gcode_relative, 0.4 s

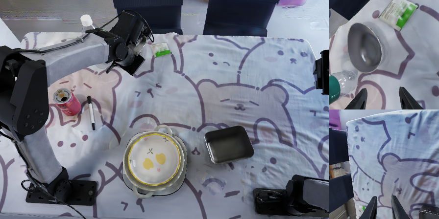R 287 -368 213, 45 -11 -89, -89 -6 -45, 23. L 428 164 88, 52 2 -85, -50 -81 -32, 49. Camera -85 6 720, 46 4 -89, 5 -100 -2

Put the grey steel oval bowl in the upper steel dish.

T1 G91 G1 X0.0 Y0.0 Z0.0 A0.0 B0.0 C0.0 S23.6
T2 G91 G1 X7.9 Y-0.1 Z-15.8 A0.1 B0.2 C0.1 S49.5
